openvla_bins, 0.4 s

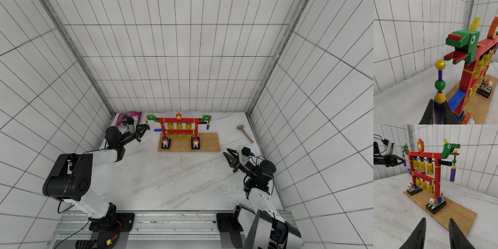R 208 142 673, -67 -54 51, 74 -51 43, 30. L -235 10 775, 73 -50 47, 68 53 -50, 14. Camera 794, -1 -64 -77

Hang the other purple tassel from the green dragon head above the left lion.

128 128 128 128 128 128 83 128 128 128 128 127 127 1
